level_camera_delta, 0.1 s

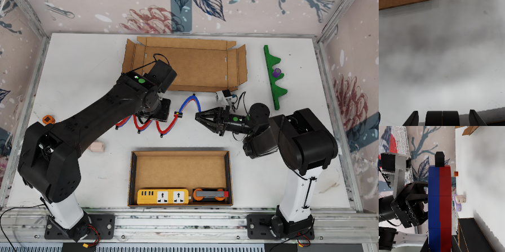R 49 742 339, -98 1 19, 0 100 -5, 18. L -90 745 353, 3 97 23, 98 1 -20, 51. Camera 847, 2 92 38, 100 -2 0

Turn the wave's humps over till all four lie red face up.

R500494498503499500482 L502495501502500498501
